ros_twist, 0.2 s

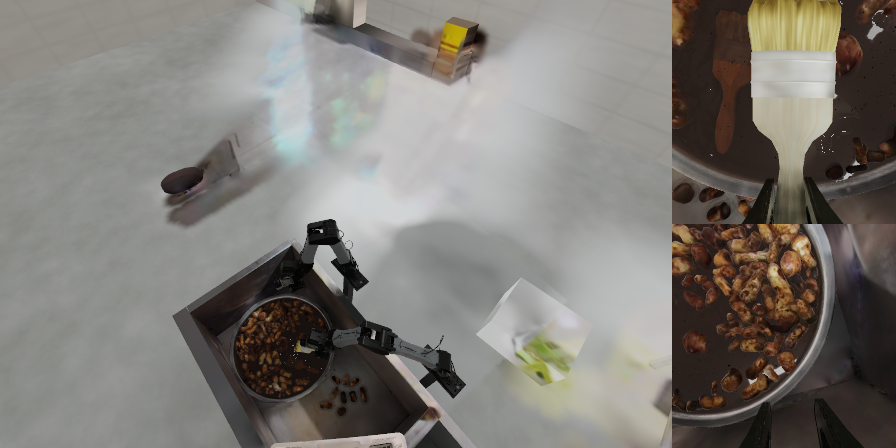R 272 -440 -72, 40 -9 -91, -22 -98 0, 32. L 330 -130 -183, 17 -24 -96, -74 -68 4, 22. Camera 532 257 1447, -37 -47 -80, -78 62 0

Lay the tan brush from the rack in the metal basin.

right_twist: {linear: {x: 0.000, y: 0.000, z: 0.000}, angular: {x: 0.00, y: 0.00, z: 0.00}}
right_gripper: {position: 0.033}
left_twist: {linear: {x: -0.009, y: -0.032, z: -0.194}, angular: {x: 0.01, y: 0.01, z: -0.04}}
left_gripper: {position: 0.011}
